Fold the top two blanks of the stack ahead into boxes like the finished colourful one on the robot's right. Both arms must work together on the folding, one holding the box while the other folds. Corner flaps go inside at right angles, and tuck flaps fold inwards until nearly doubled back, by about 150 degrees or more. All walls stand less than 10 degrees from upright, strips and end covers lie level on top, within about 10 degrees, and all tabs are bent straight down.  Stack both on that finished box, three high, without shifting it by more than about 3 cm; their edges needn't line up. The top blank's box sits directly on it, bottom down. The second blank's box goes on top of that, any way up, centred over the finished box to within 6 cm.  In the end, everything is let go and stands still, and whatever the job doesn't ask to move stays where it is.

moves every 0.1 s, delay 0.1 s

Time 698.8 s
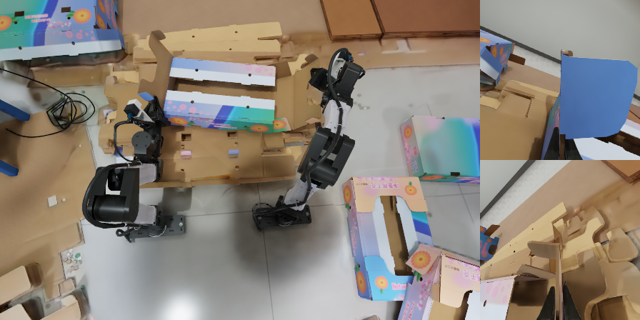C569 R573702414473541587581559497011 L435698380499484599591459494003

R501485502503501498500
R505485502504502496500
R505485502504502495500
R509480489504501495500
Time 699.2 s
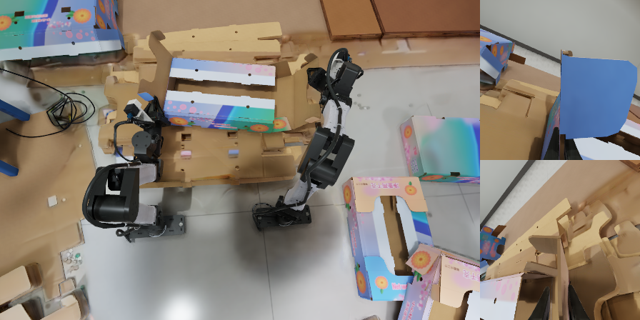C569 R571702413471541587578563497016 L435699380499484599591459494003

R513474475504501495500
R514470464504501496500
R515474459504500496500
R497476474500499496500
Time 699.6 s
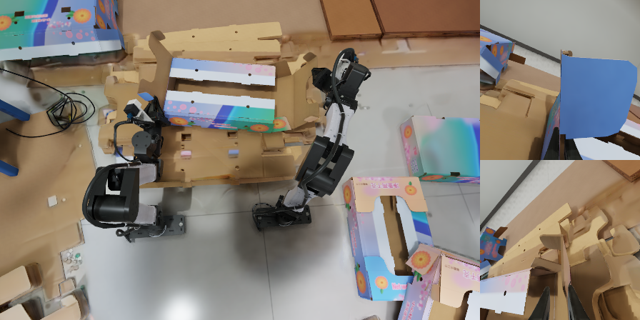C569 R574694406473539588579561497016 L435699380499484599591459494003

R480476490498498495500
R470483510494499487500
R468486522492500479500
R472496528490501473493
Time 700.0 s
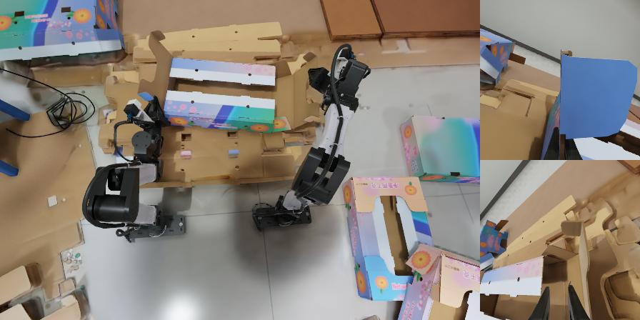C569 R566688402472546584581558496016 L435699380499484599591459494003

R480509532487503470493
R483521534484505469495
R484522534484505469500
R486519535485505469500
